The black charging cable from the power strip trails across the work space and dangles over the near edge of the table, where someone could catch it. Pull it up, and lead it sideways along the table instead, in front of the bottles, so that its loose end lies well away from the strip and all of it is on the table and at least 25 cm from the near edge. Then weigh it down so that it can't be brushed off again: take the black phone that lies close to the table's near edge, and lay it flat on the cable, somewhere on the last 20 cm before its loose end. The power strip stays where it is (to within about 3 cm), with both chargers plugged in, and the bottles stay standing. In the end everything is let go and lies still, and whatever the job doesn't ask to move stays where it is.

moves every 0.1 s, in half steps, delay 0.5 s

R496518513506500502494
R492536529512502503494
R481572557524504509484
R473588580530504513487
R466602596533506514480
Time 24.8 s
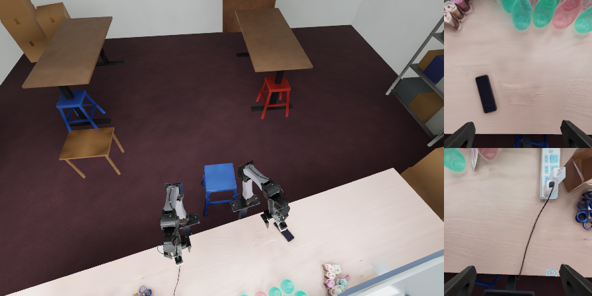C554 R442827313516590459406502467092 L573825352515588455405500468092

R460610603537506517486
R455616606538506519479
R455616604540506520486
R456616602540504520479
R457616598538504521486
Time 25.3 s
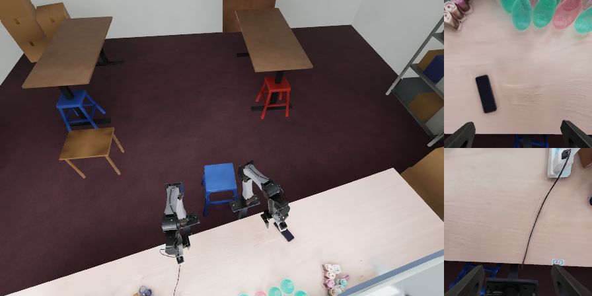C554 R441842323513596475405505468068 L573825352515588455405500468092

R460616586527502516490
R464614573515500513500
R472588548504498509500
R480562527498496508500
R486530506494496507500
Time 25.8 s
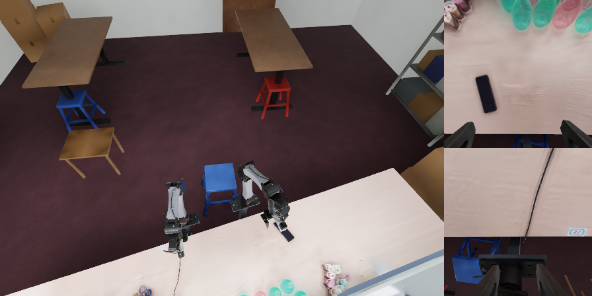C554 R435866342504600502404505473038 L573825352515588455405500468092

R487512502496496505500
R488502505
R491500510
R492498514
R491498516505498504500
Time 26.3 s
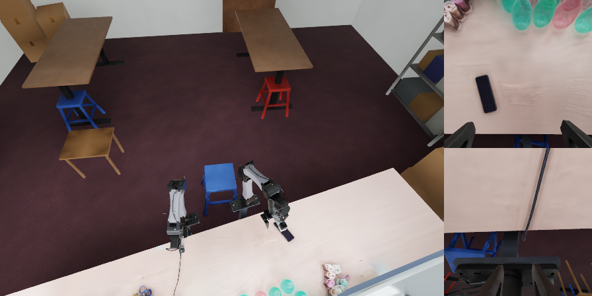C554 R431886354500599513403503475032 L573825352515588455405500468092

R493500517
R495500517
R497500516
R499498512
R499498510
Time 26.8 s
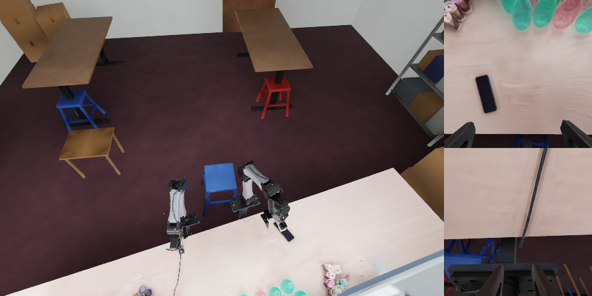C554 R430887352499600510403501474032 L573825352515588455405500468092

R500498508
R500498506
hold
hold
hold
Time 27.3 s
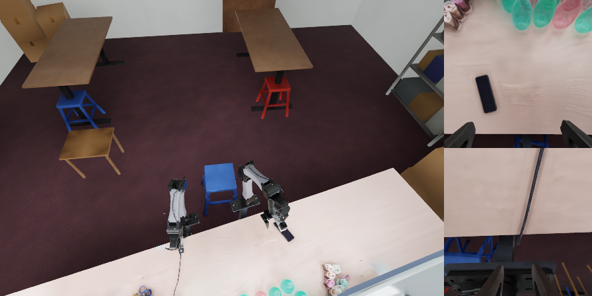C554 R429887354497599511404500474032 L573825352515588455405500468092

hold
hold
R499520504
R495542509
R495560511
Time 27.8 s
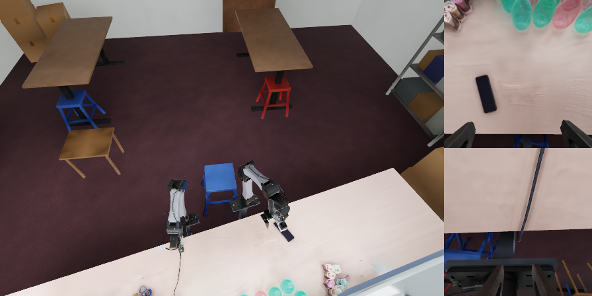C554 R429887355497599512404501474032 L573825352515588455405500468092

R492566498491498502500
R493560479485498502500
R494552471485498502500
R497542462485498502500
R500538458487498501500
R500528465489498501500
R501518469489498501500
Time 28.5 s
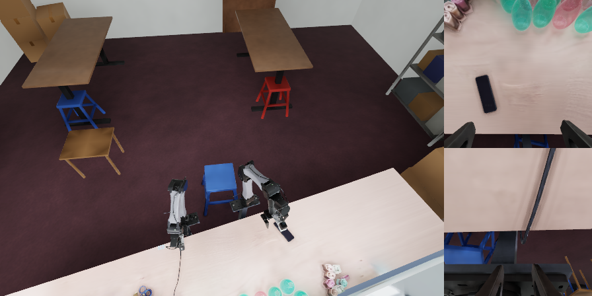C554 R428895361498598518403503474032 L573825352515588455405500468092

R501510473489498501500
R500508477491500502500
R501506482492500500500
R501506484494500500500
R501506488
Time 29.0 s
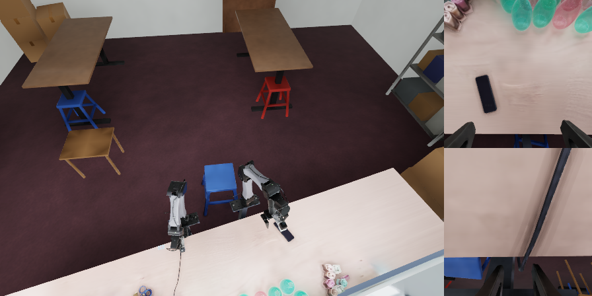C554 R428902359498599516403502474032 L573825352515588455405500468092

R500506492
R501504496
hold
hold
hold
